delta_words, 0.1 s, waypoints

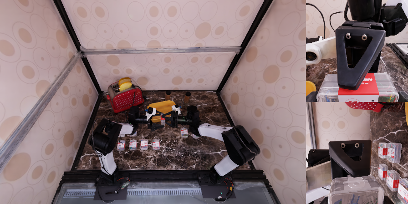R 67 694 451, -97 15 20, 15 99 -2, 51. L 49 697 443, 100 2 -2, -2 -1 -100, 90. Camera 880, -1 76 65, 100 1 0

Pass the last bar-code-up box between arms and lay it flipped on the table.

R right 0 tipaway 0 close 41 L right 2 away 2 tipnear 1 ccw 1 open 1
